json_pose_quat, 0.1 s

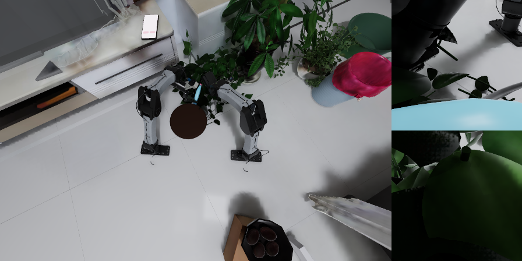R 428 -110 110, 57 -28 -78, -70 -65 -28, 15. L 346 26 158, -33 -88 -33, -94 35 1, 91. Camera -76 -12 882, 26 6 -97, 7 -100 -4
{"right": {"position": [0.428, -0.110, 0.110], "rotation": [0.002, -0.844, 0.418, -0.335], "gripper": 0.015}, "left": {"position": [0.346, 0.026, 0.158], "rotation": [0.479, 0.468, -0.667, 0.327], "gripper": 0.091}}

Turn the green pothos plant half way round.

{"right": {"position": [0.425, -0.108, 0.103], "rotation": [0.008, -0.852, 0.415, -0.320], "gripper": 0.006}, "left": {"position": [0.348, 0.026, 0.155], "rotation": [0.477, 0.470, -0.668, 0.325], "gripper": 0.092}}
